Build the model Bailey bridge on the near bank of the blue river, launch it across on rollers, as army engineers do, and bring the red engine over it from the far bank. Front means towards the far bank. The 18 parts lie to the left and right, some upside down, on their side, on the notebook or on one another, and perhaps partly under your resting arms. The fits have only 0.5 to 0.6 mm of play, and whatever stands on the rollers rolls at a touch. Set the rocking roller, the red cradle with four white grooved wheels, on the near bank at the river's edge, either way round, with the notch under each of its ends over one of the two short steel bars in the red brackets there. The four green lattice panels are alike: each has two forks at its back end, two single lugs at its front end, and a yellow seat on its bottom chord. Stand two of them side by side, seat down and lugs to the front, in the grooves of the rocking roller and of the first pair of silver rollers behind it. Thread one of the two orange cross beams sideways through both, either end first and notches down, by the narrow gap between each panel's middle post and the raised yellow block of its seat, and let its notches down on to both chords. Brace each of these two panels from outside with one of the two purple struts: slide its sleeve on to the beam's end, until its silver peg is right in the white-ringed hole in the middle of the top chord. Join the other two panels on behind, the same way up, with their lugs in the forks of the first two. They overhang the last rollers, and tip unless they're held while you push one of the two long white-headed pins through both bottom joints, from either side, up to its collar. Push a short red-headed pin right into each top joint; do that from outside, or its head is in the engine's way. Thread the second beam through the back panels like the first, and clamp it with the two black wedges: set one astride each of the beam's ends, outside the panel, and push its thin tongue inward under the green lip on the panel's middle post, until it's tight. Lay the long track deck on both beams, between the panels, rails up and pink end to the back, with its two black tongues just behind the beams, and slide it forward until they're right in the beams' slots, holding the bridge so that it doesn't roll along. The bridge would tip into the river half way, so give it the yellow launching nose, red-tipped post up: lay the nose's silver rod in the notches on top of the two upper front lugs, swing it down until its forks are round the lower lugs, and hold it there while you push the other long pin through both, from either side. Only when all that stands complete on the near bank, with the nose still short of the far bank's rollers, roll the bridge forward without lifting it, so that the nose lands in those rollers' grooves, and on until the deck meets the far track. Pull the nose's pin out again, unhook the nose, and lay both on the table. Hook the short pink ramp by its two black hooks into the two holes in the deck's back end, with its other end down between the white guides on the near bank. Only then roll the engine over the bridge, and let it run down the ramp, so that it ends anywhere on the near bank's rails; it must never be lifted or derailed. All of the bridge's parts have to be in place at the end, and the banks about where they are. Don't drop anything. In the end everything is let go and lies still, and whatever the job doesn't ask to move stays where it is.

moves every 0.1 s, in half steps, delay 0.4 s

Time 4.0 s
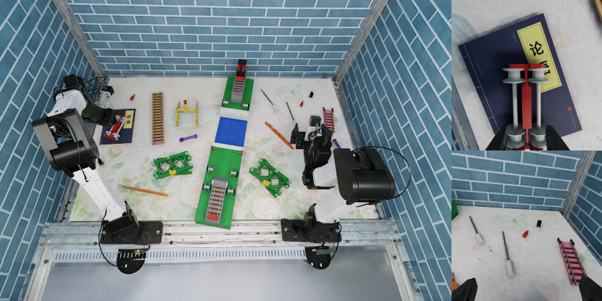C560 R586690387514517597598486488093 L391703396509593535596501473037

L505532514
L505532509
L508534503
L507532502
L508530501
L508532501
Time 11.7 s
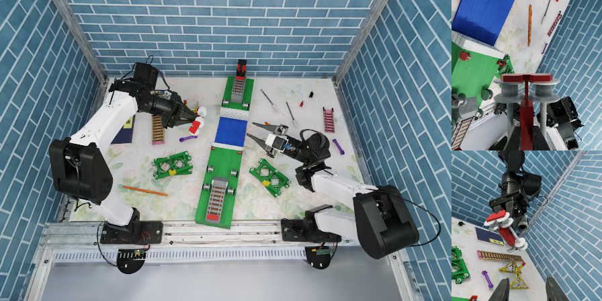C560 R523653355409485537539442572035 L483662371584554508547422541012

R499492498 L565452483470510478490
R500496500 L555452484472508480490
L552454484473510481490
L544458483479508482490
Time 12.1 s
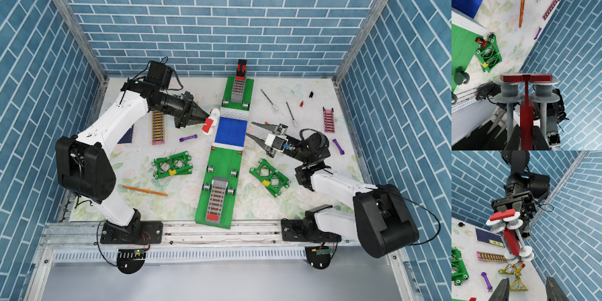C560 R522652355408484536539441571035 L494658367588548498542425552012

L536460487480508483490
L532462488481508485490
L530466489483510486490
L528468489484510488490
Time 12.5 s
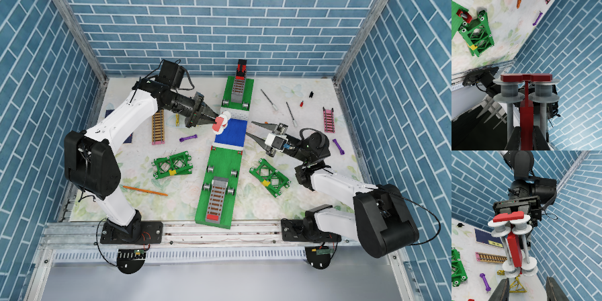C560 R522651355408483536538440571035 L502656365590543490539431561012

L528466489485510486490
L525468489485510486490
L525468489487510488490
L519470491489510488490
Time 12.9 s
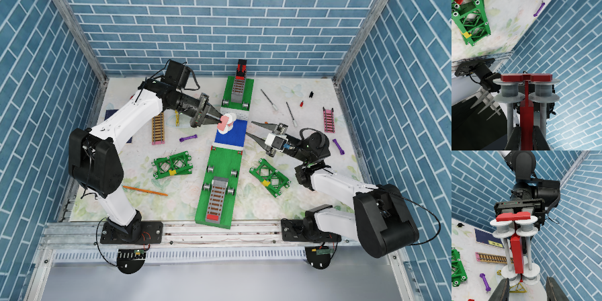C560 R522651355408483536538440571035 L506656364591539485538435566012

L515468492494508490490
L509468492495506488490
L508470493496506490490
L508470493496506490490
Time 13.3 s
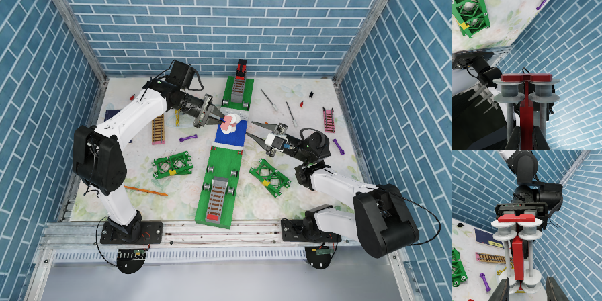C560 R522651355408483536538440571035 L508656363591537481539439569012

L508470493496506490490
L508474493498506491490
L505484493498504494490
L502494496
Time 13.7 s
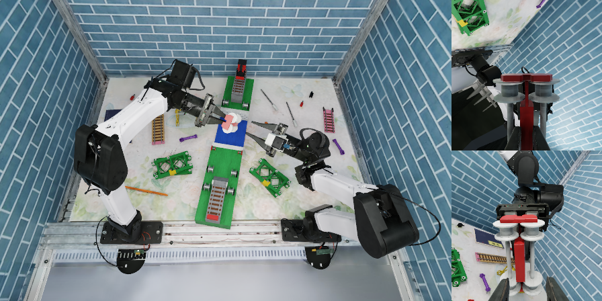C560 R522651355408483536538440570035 L509655363591536481539439569012

hold
hold
hold
hold
